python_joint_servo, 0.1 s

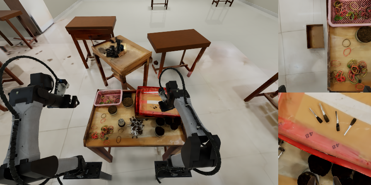R joints 3 84 76 -63 -6 -14, 321 -235 178, 31 12 -94, 31 -95 -2, 22. L joints 13 78 98 -83 6 12, 282 317 304, 47 -1 -88, 0 -100 1, 93. Camera -81 -69 816, 65 -1 -76, -1 -100 0
right.servo_j([0.047, 1.471, 1.332, -1.104, -0.111, -0.249])
right.gripper.move(0.022)
left.servo_j([0.233, 1.361, 1.716, -1.446, 0.112, 0.207])
left.gripper.move(0.093)

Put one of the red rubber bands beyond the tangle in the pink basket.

right.servo_j([0.048, 1.446, 1.330, -1.099, -0.095, -0.244])
